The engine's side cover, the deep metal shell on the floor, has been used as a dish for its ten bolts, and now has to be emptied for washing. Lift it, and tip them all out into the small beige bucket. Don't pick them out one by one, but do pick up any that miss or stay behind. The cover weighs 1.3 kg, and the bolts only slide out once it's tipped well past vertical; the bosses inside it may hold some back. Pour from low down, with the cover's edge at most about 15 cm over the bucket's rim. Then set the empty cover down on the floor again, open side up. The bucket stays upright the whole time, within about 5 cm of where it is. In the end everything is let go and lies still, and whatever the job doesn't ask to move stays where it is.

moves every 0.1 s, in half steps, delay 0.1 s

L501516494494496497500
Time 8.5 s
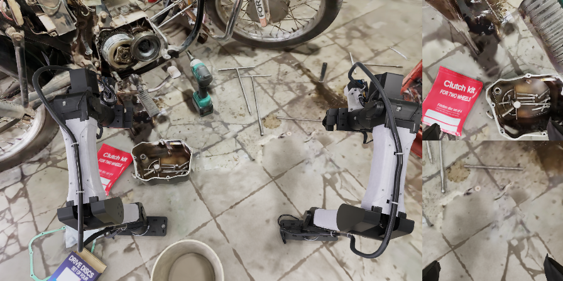C560 R606662358502587549600500495092 L429665364503589546600499497092

L501530490488492497500
L502554480478486494491
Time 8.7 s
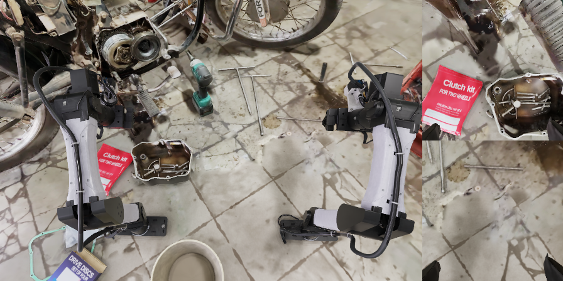C560 R606662358502587549600500495092 L429666364503590544600498498092

L502566472472482494491
L505576464468478493488
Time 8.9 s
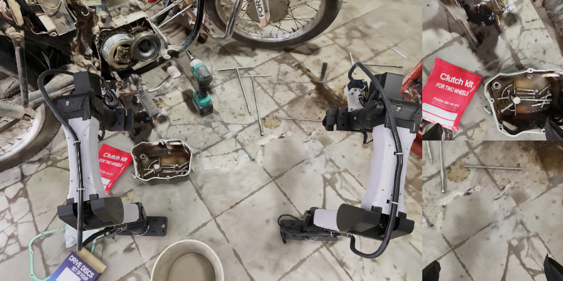C560 R606662358502587549600500495092 L429671362503592539600497501086

L505578464468476495492
L502554472478480496500
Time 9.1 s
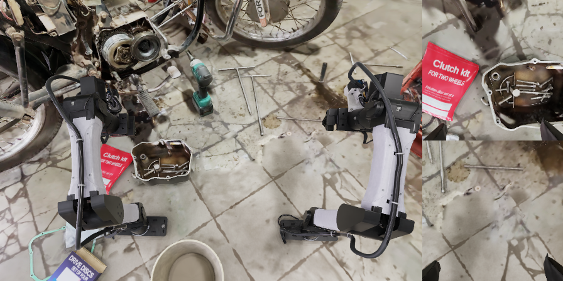C560 R606662358502587549600500495092 L430678359503595530600495506078

L503552470478480498490
L503558466476480500490
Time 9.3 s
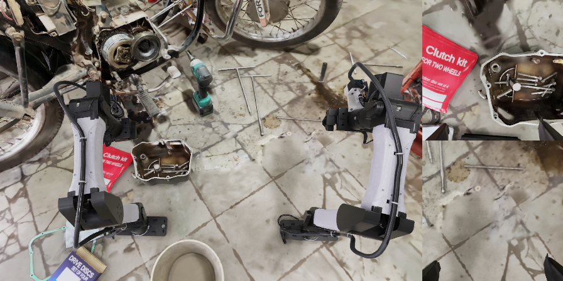C560 R606662358502587549600500495092 L430683357503597523599495512074

L503552468478482500495
L501552468480482500486
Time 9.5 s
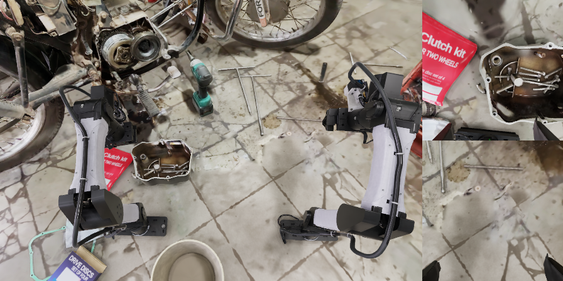C560 R606662358502587549600500495092 L430688354502599516599495516067

L501552470482484502486
L502554472482484502493
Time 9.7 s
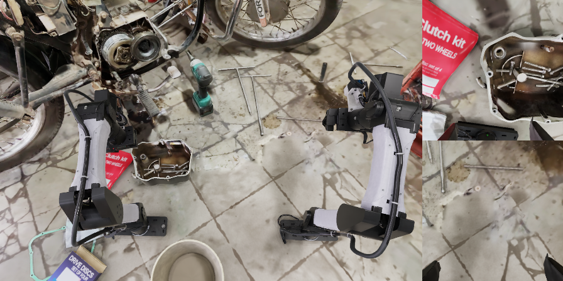C560 R606662358502587549600500495092 L431692350502600509598496520057

L500540482490488503500
L499532488494490503484
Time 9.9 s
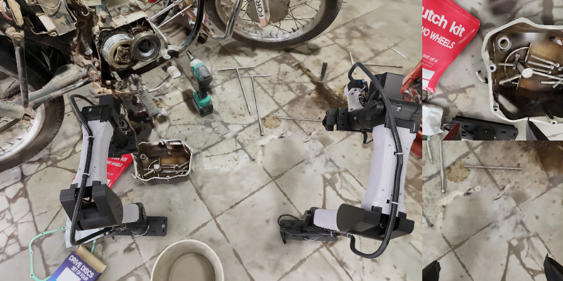C560 R606662358502587549600500495092 L431697348502600504597498524054

L499528492496492502484
L501524494498494502492
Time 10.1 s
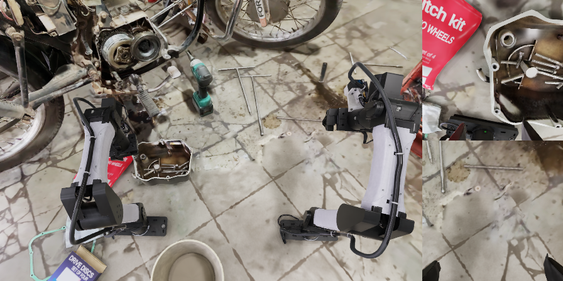C560 R606662358502587549600500495092 L431700346501600501597499526042

L500518496
L500516496500496502500
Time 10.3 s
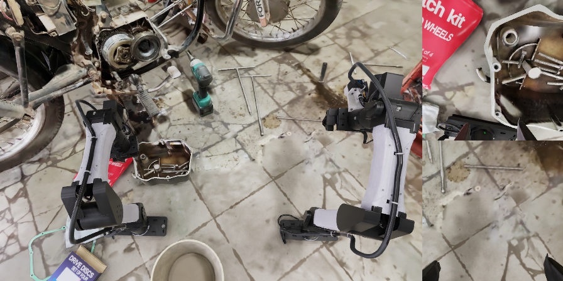C560 R606662358502587549600500495092 L431702346501600499596499527039

L500514496
L500512496500496502500
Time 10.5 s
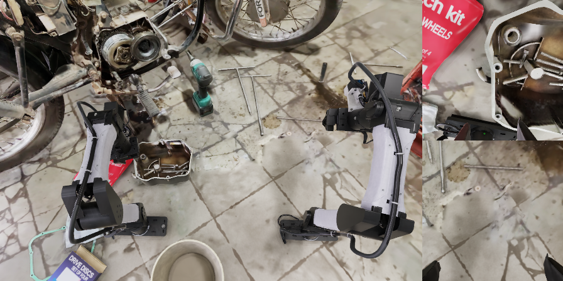C560 R606662358502587549600500495092 L431704345501600498596499528039

L500512498
L500506500
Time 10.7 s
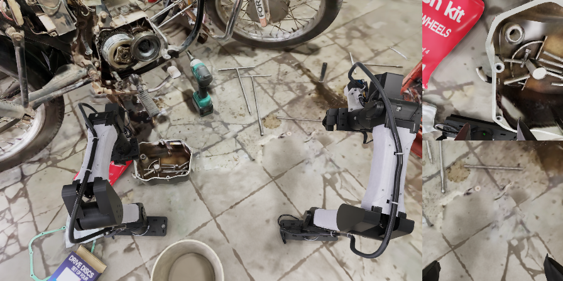C560 R606662358502587549600500495092 L431705344501600497596500528039

hold
hold
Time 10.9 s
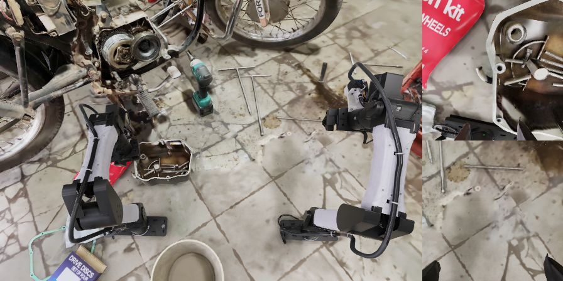C560 R606662358502587549600500495092 L431706344501600497596500529039

L500498504
L500498504
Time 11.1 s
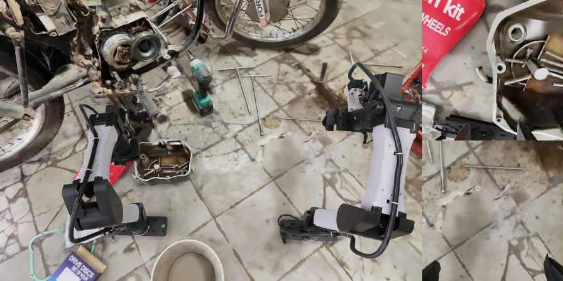C560 R606662358502587549600500495092 L431706344501600497596500529039

hold
L500496502
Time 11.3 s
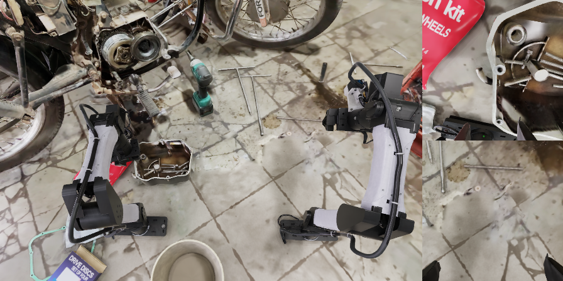C560 R606662358502587549600500495092 L431706344501600497596500529039

hold
hold
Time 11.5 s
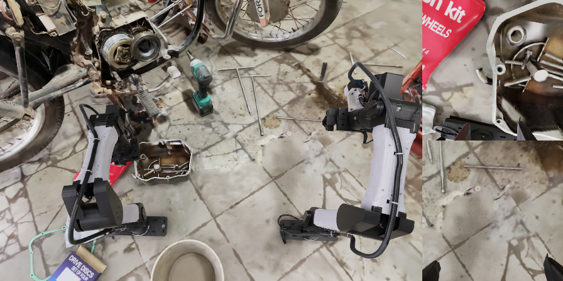C560 R606662358502587549600500495092 L431706344501600498596500529039

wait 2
L502514502
L504530502
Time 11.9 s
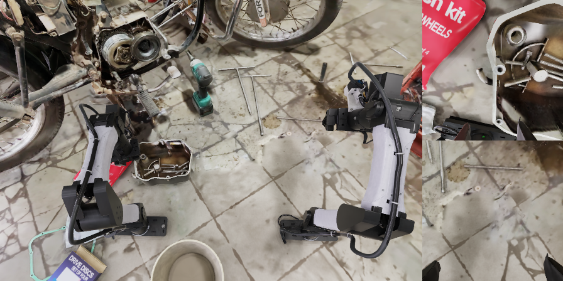C560 R606662358502587549600500495092 L431706345500600499596500529038

L504552500
L504560498
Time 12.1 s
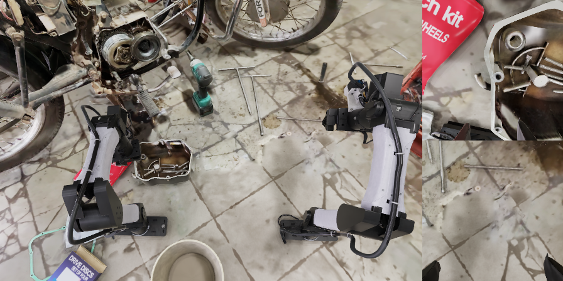C560 R606662358502587549600500495092 L431709346500600500596500529038

L503552494496502500500
L503546492494502499500
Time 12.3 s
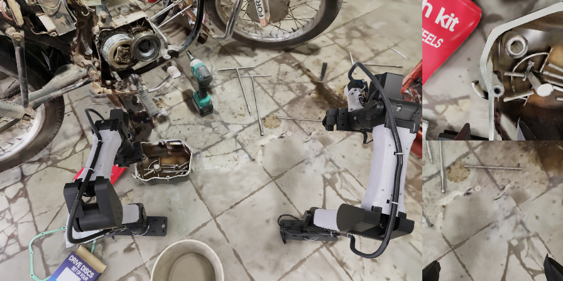C560 R606662358502587549600500495092 L431714346500600501596500529038

L501542494
L500540496494502499500
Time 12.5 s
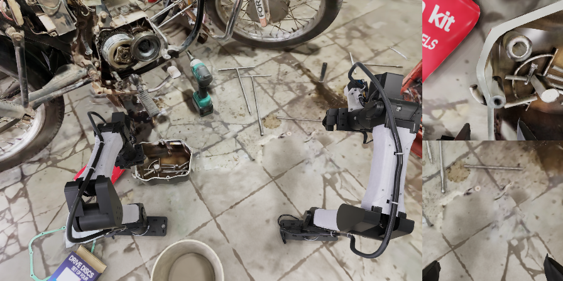C560 R606662358502587549600500495092 L431717346500600501596500529038

L501536494492500499500
L501532494492500499500
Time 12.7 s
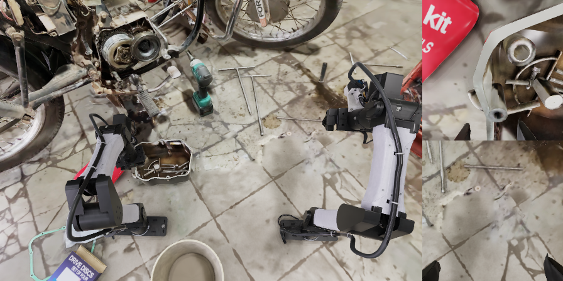C560 R606662358502587549600500495092 L431720346500600501596500529038

L501524494494500499500
L501522494
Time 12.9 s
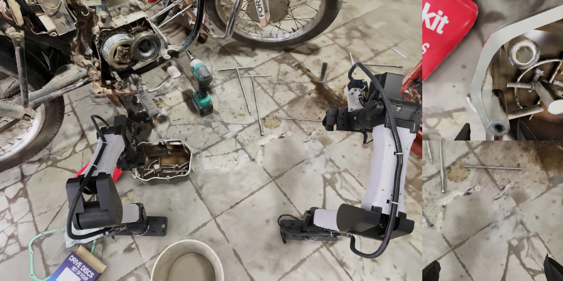C560 R606662358502587549600500495092 L431722346500600501596500529038

L501522494
L500524496494500499500
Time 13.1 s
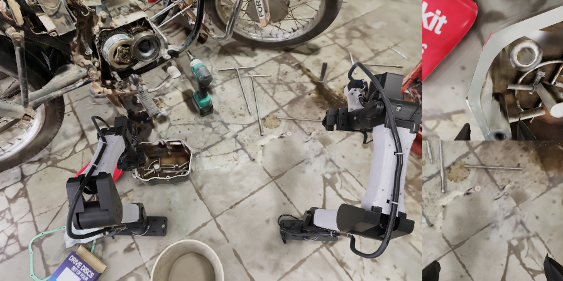C560 R606662358502587549600500495092 L431723346500600501596500529038

L500524496494500499500
L501520494492500499500
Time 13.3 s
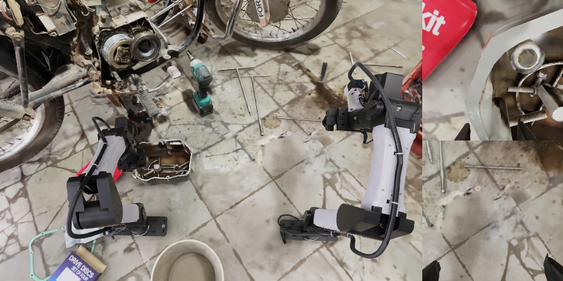C560 R606662358502587549600500495092 L431724346500600501596500529038

L501514494494500499500
L500510496
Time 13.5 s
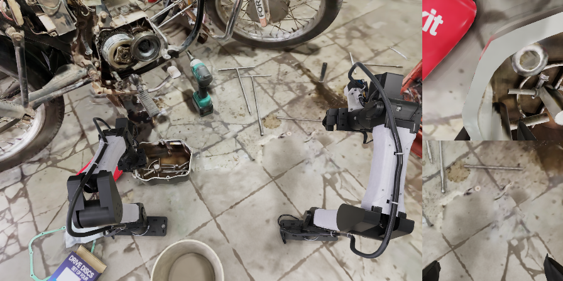C560 R606662358502587549600500495092 L431725346500600501596500529038

L500510496
L500508496
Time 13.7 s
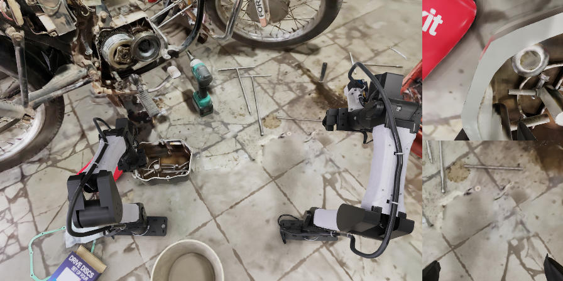C560 R606662358502587549600500495092 L431725346500600501596500529038

L500508496
L500508496
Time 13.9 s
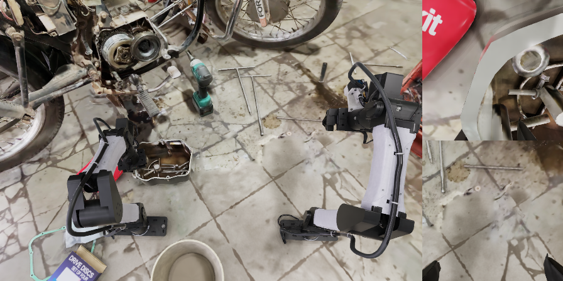C560 R606662358502587549600500495092 L431725346500600500596500529038

L500506496
hold
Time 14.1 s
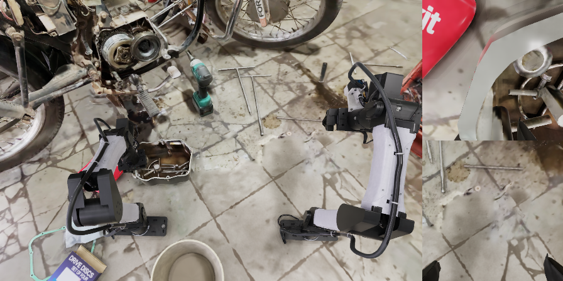C560 R606662358502587549600500495092 L432726345500600499596500529038

hold
hold
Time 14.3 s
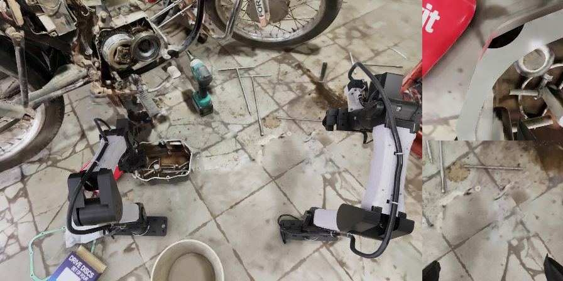C560 R606662358502587549600500495092 L432726345500600499596500529038

L500500500498502500461
L500500500500500500461
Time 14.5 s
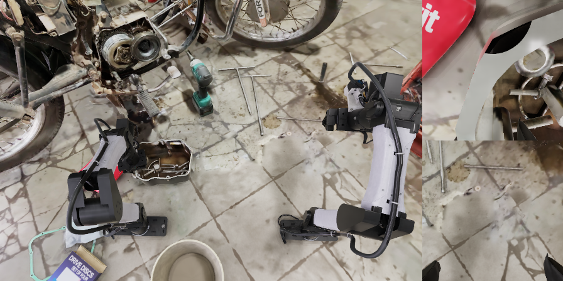C560 R606662358502587549600500495092 L432726345500600499596500529026

L500498500500500500485
L498498500500500502495
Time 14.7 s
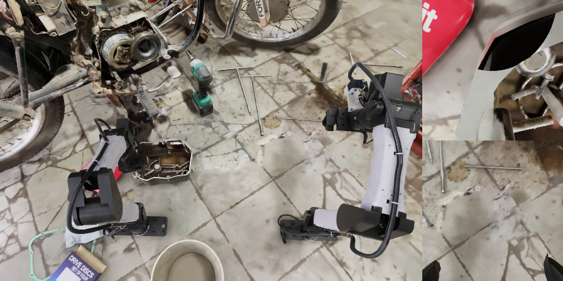C560 R606662358502587549600500495092 L432726345501600499596500529005

L498498500500500502495
L498498500500500502495
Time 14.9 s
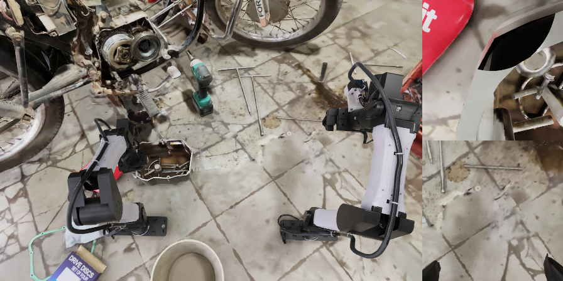C560 R606662358502587549600500495092 L432726345501600499596500529005

L498484500
L498470500
L497440506
L495412508
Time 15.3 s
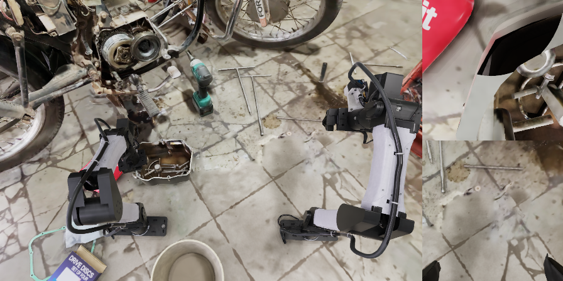C560 R606662358502587549600500495092 L432725344501600497596500530005

L494424518510504503496
L498444528516504501496
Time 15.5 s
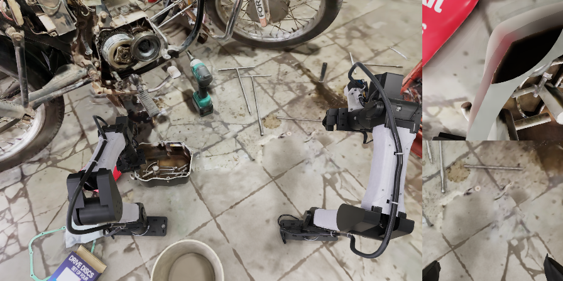C560 R606662358502587549600500495092 L431721342499600491595504530004

L505456535520504496496
L507458535521502494496
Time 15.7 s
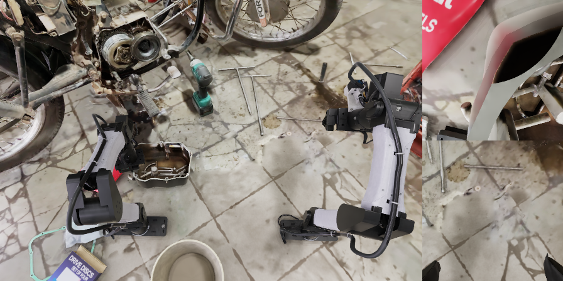C560 R606662358502587549600500495092 L430720341497599490595506529004

L507458535521502494496
L507458535521502494496
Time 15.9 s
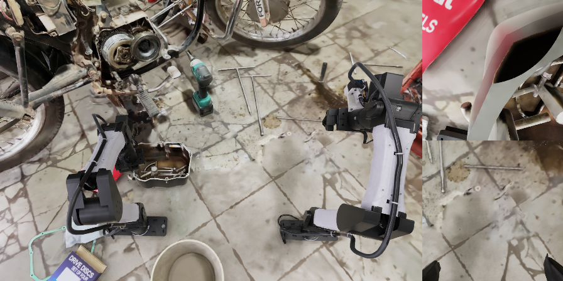C560 R606662358502587549600500495092 L430720341497599490595506529004

L509462531519502492496
L514470525517502489496
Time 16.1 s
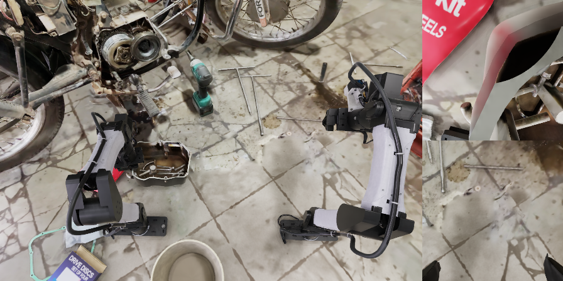C560 R606662358502587549600500495092 L429718343494600492595508529005

L520480518513502487496
L521490510507502487496
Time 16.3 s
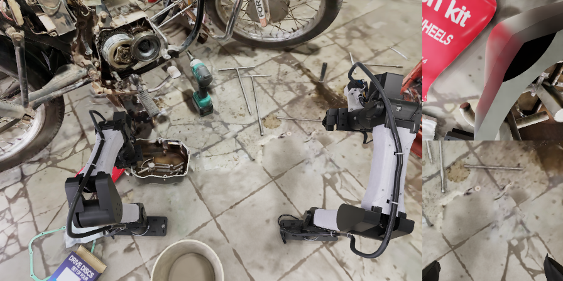C560 R606662358502587549600500495092 L429716344493600496596508528005

L520496506503500486496
L516498503503500490496
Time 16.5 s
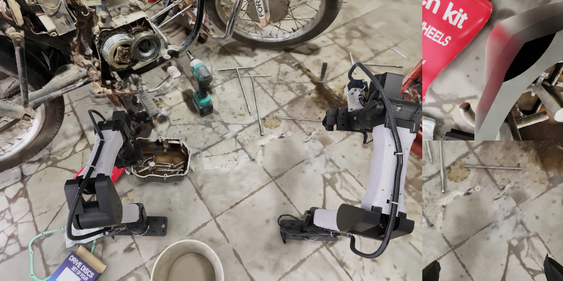C560 R606662358502587549600500495092 L430715345495600497596505528005

L512498505503500492496
L506498505
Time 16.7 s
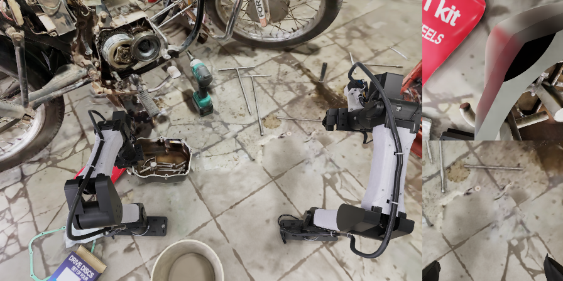C560 R606662358502587549600500495092 L431715344498600497596503527005

L502498504
hold
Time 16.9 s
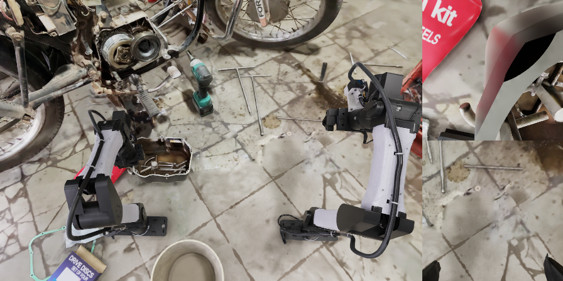C560 R606662358502587549600500495092 L431715345499600497596502527005

hold
hold
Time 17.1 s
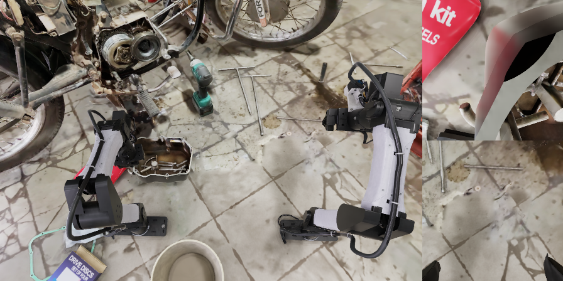C560 R606662358502587549600500495092 L431715345499600498596501528005

L521500488500506500495
L542498476500512498496
L566500460500518496495
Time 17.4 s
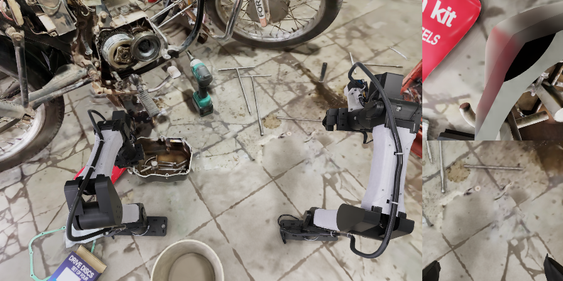C560 R606662358502587549600500495092 L432714345499600499597501526005

L579508445494520495495
L582520433490520495495
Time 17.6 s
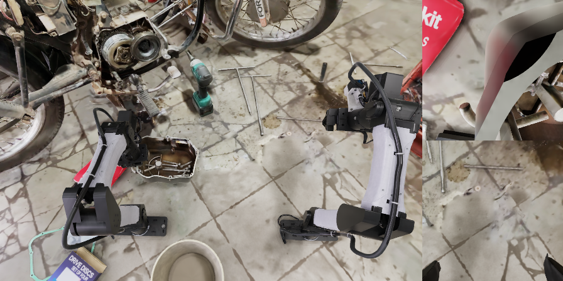C560 R606662358502587549600500495092 L438712344499600503598500518005

L555528441486510497495
L553524446486512501495
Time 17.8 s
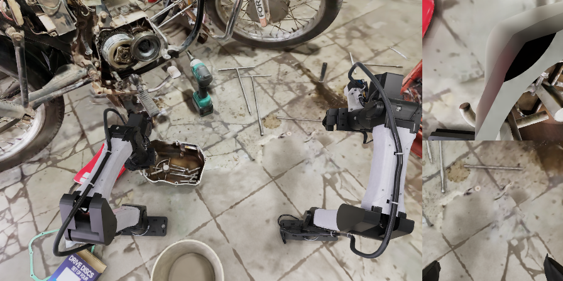C560 R606662358502587549600500495092 L445711340502600503600498509005

L558518453489518507495
L558516457491520507495
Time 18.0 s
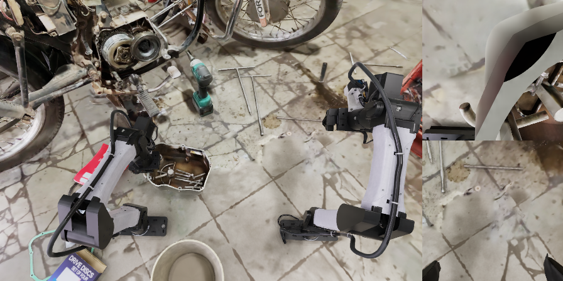C560 R606662358502587549600500495092 L449711338502600502600498503005

L560506461493526511495
L559496471497530516495
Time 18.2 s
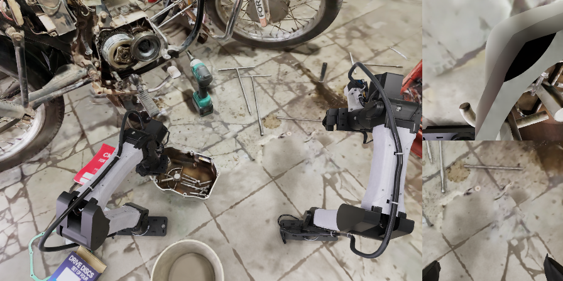C560 R606662358502587549600500495092 L456711335501600501600499493005

L561486489502534518495
L562476507506536521495
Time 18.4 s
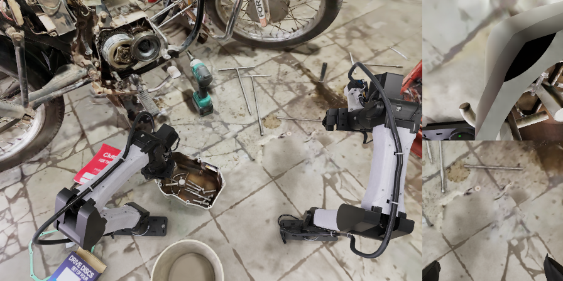C560 R606662358502587549600500495092 L461710331499600500598501481005

L558472523510536521495
L554470529514538523495
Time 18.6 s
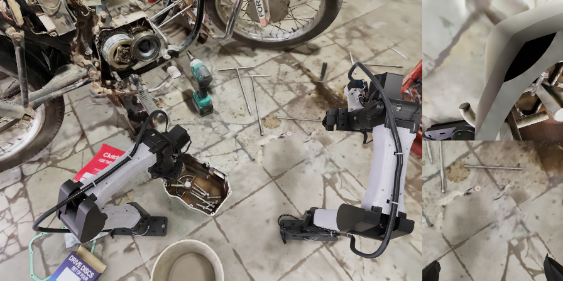C560 R606662358502587549600500495092 L467708331497600501595504469005

L547468532516540524495
L545466536518544526495
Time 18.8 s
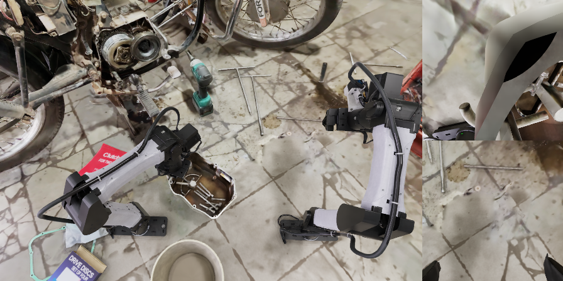C560 R606662358502587549600500495092 L473704333494600504591507460005

L542462542520548526495
L542460546522550526495
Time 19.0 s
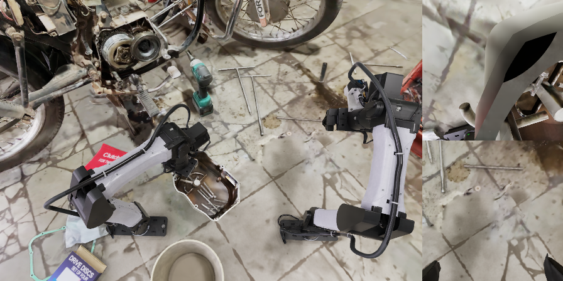C560 R606662358502587549600500495092 L477700334492599508586511450005

L540458548524550524495
L538456548526552524495
